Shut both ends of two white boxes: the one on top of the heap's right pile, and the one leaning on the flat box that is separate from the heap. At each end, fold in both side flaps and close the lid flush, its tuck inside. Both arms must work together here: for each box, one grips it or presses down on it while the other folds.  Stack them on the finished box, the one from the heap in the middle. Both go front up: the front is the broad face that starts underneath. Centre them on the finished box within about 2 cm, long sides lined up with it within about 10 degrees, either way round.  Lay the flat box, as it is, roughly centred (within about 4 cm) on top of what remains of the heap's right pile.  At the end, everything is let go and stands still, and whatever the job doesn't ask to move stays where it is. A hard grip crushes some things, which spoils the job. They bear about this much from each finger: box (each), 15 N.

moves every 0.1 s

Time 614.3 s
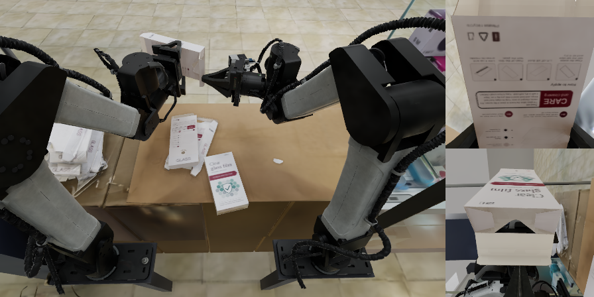C554 R487585365401499516498600496000 L472585385526502597501400502081

R498497496
R498497496
R498497497
R499497497
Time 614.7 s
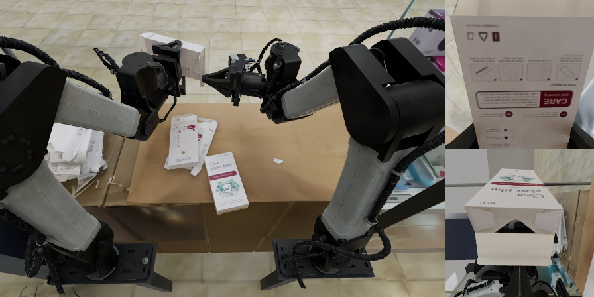C554 R487585365401499516499600497000 L472585385526502597501400502081

R500497498
R500497498
R500498497
R500498497
R500498497
R500499497
R500499498
